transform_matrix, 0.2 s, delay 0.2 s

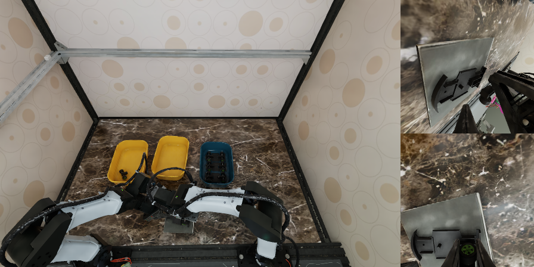R 159 -9 46, 24 -5 -97, -28 -96 -2, 20. L 149 67 44, -12 -74 -66, 14 -67 72, 0. Camera -116 -44 866, 65 -2 -76, -2 -100 2
right matrix: 0.931 -0.278 0.236 0.159 -0.274 -0.960 -0.048 -0.009 0.240 -0.020 -0.970 0.046; gripper: 0.020
left matrix: 0.982 0.144 -0.118 0.149 0.010 -0.675 -0.738 0.067 -0.186 0.724 -0.664 0.044; gripper: 0.000

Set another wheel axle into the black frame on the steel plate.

right matrix: 0.933 -0.271 0.237 0.157 -0.266 -0.962 -0.053 -0.011 0.243 -0.014 -0.970 0.043; gripper: 0.015
left matrix: 0.982 0.146 -0.117 0.150 0.012 -0.673 -0.739 0.066 -0.187 0.725 -0.663 0.040
